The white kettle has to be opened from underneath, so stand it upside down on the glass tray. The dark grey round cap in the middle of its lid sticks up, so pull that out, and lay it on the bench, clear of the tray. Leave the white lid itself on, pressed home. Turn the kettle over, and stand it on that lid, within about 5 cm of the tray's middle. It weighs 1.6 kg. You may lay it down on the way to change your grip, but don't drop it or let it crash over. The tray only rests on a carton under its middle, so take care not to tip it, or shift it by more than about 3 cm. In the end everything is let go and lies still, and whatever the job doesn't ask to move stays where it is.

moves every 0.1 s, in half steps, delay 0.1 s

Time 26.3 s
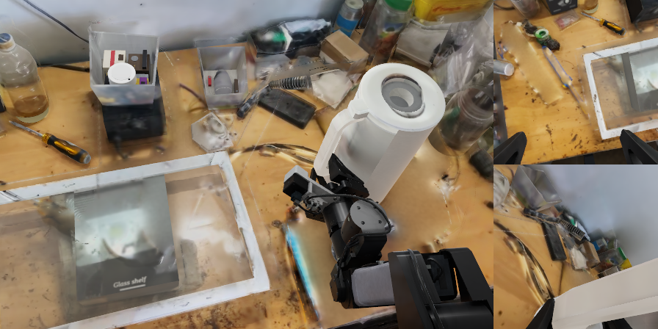C558 R557697373484513598551416519044 L402649315495587549600503505092

R500494500503496490490
R498496500503496490490
R498496500503496490490
R496496499503496490490
R496496499503496490490
R498496500503498492490
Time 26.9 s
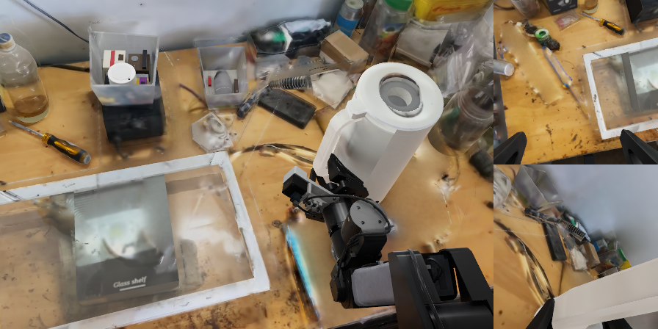C558 R557697373484513598550415520044 L402649315495587549600503505092

R500494500
R502494500
R502494500
R504494501
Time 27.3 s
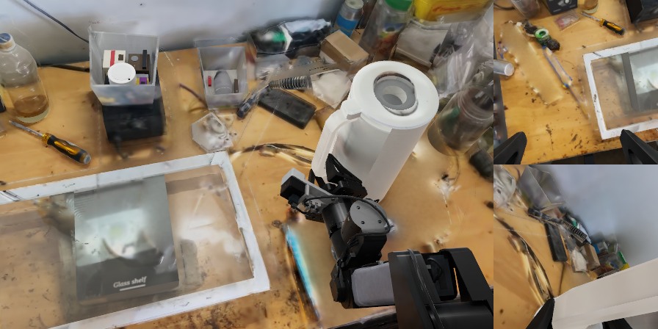C558 R556697373482514597547414521044 L402649315495587549600503505092

R504494501
R506494501
R504494501
R504494501
R504494501
R504494501
R502494500
R502494500
R502494500
R502494500
R502494500
R502494500
R502494500
R502494500
R502494500
R504472503512502502490
R503450505522502503490
R503434505530502504490
R504416503536502505490
R504392503542502506490
R504368503548502505490
